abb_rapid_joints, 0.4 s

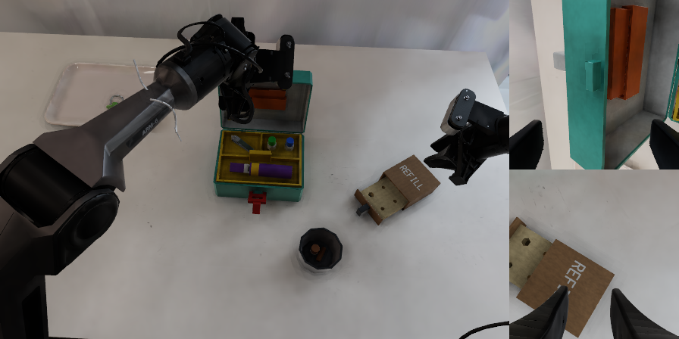R joints -26 108 -74 35 59 -99, 391 -313 110, 25 43 -87, 88 -48 1, 32. L joints -36 119 -109 20 53 49, 490 58 188, 57 -1 -82, -82 1 -57, 79. Camera 6 10 693, 50 2 -87, 5 -100 1
T_ROB_R: MoveAbsJ [-26.1,108.3,-73.8,35.4,59.3,-99.4], vmax, fine, tool0;
T_ROB_R: g_MoveTo 31.9;
T_ROB_L: MoveAbsJ [-36.0,119.1,-109.0,19.8,53.5,49.0], vmax, fine, tool0;
T_ROB_L: g_MoveTo 79.1;

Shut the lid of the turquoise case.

T_ROB_R: g_MoveTo 32.0;
T_ROB_L: MoveAbsJ [-36.1,119.8,-108.8,20.4,52.6,48.5], vmax, fine, tool0;
T_ROB_L: g_MoveTo 80.0;
